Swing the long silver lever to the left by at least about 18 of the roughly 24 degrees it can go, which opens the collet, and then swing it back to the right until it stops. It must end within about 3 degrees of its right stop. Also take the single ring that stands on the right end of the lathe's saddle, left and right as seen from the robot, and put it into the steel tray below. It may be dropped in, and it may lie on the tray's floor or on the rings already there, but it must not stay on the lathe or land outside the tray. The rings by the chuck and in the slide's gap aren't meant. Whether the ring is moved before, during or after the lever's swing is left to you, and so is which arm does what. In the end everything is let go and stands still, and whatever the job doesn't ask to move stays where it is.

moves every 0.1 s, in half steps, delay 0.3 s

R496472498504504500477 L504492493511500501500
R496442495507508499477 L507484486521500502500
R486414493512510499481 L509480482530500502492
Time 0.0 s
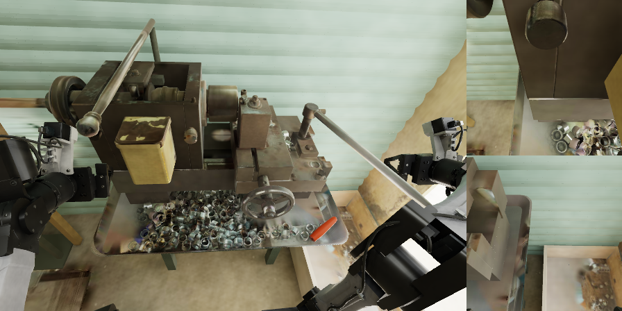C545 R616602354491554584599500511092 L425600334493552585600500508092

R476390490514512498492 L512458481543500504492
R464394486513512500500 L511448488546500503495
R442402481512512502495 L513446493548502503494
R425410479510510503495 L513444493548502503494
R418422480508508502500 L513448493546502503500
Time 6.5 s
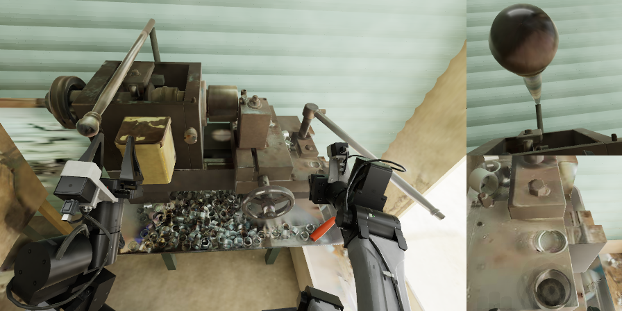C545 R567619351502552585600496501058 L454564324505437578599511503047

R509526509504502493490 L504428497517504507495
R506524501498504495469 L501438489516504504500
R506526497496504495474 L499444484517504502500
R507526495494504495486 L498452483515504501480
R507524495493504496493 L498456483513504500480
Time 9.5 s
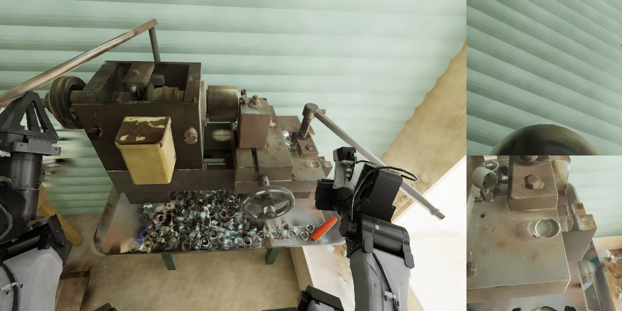C545 R567616344503551586600498498029 L418553334499437577591467475023

R496480495506498501500 L508468484507504504500
R496478495506498501500 L507468486504504505500
R496478495506500501500 L507470486504502505500
R497478496506500501500 L507468486504502505500
R497478496507500499500 L506470485504502505500
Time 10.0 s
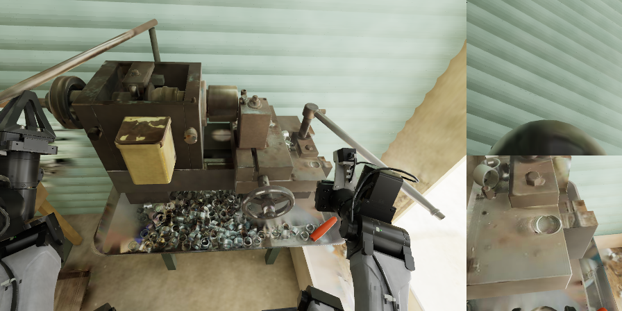C545 R566616343502552585600499498029 L417553334499437577590465473023

R497478496507500499500 L507470486504502505500
R497478496507500499500 L507470486504502505500
R497478496507500499500 L507470486504502505500
R497478496507500499500 L507470486504502505500
R497476496507500499500 L507470486504504505500
R497478496507500499500 L506474488
R499480497506500501500 L504486493
R498484499 L503492495
R498484499 L503490495
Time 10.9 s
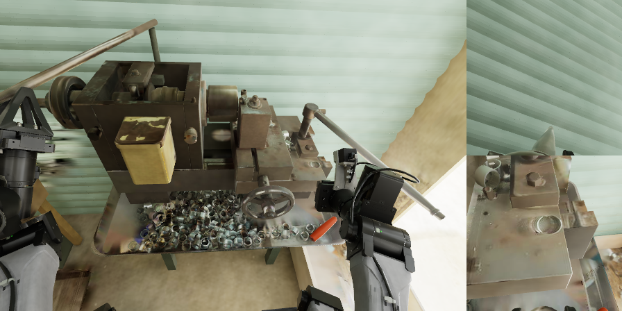C545 R566616343502552586600499498029 L417551333500436577590467472023

R498484499 L503490495
R498484499 L503490495
R498484499 L503490495
R498484499 L503490495
R498484499 L503490495
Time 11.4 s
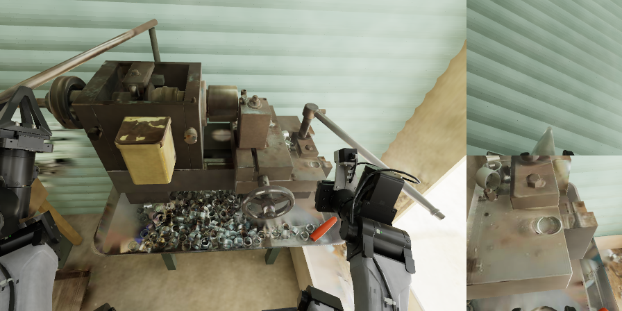C545 R566615343502551586600500497029 L418550333501436577590467471023

R500488500 L503490495
R500492500 L503490495
R502496501 L503492495
R502496501 L502496496
R502496501
R500496500
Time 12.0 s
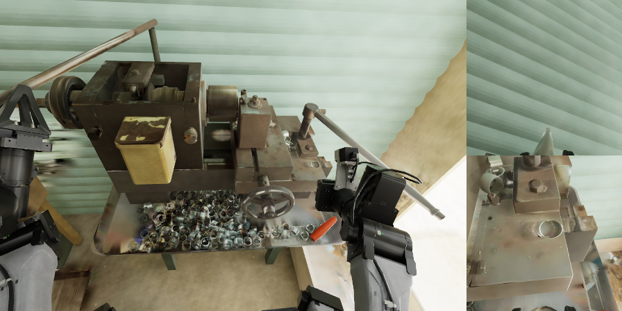C545 R566614343502550587600500498029 L418549333502435576590468471023

R499518502 L517500493503494506500
R496538503 L532500490505488512500
R495570504 L554500483508480520500
R495594506501502498500 L569502480511472526500
R496580512 L554510483509470525500
R497570514507504495500 L552510487509466527500
